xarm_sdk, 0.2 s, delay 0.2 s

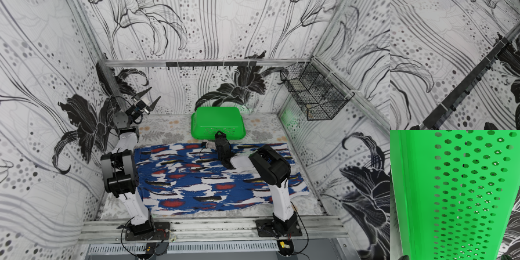R 489 -76 68, 95 -3 -31, 31 6 95, 72. L 486 266 418, 58 -73 37, -35 -63 -69, 49. Camera -109 88 879, 63 -1 -78, -2 -100 0
right.set_servo_cartesian([488.8, -76.1, 68.3, 108.2, 3.6, 89.4])
right.set_gripper_position(669)
left.set_servo_cartesian([485.8, 265.8, 418.5, -61.6, -38.2, -160.0])
left.set_gripper_position(453)

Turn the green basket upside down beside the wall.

right.set_servo_cartesian([461.0, -62.6, 92.1, 108.1, 0.4, 92.4])
right.set_gripper_position(667)
left.set_servo_cartesian([486.8, 265.8, 416.4, -61.7, -38.5, -160.0])
left.set_gripper_position(465)
